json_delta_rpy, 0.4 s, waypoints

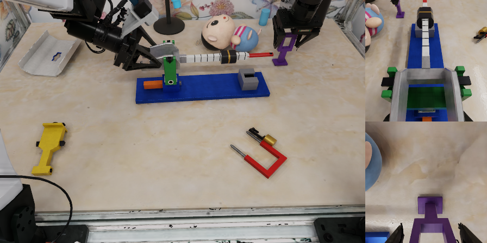R 505 -274 71, 20 1 -98, 2 -100 0, 60. L 393 91 115, 4 -86 -51, -100 -4 0, 56. Camera -111 36 481, 63 -1 -77, -2 -100 -1

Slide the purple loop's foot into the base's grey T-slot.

{"right": {"position": {"x": 0.2, "y": 0.8, "z": -15.0}, "rotation": {"roll": -0.1, "pitch": 2.0, "yaw": 0.0}}, "left": {"position": {"x": 0.0, "y": 0.2, "z": 0.0}, "grip": 0.44}}
